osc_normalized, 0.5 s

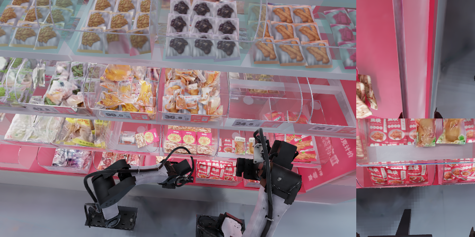R 187 -297 396, 48 -2 -88, -2 -100 1, 92. L 212 12 84, 25 2 -97, -97 -2 -25, 22. Camera -89 -35 1065, 57 3 -82, 9 -100 2

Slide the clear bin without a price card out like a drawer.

[0.000, 0.000, 0.000, 0.000, 0.000, 0.000, -1.00, 0.007, 0.000, 0.004, 0.001, -0.009, 0.001, 0.94]
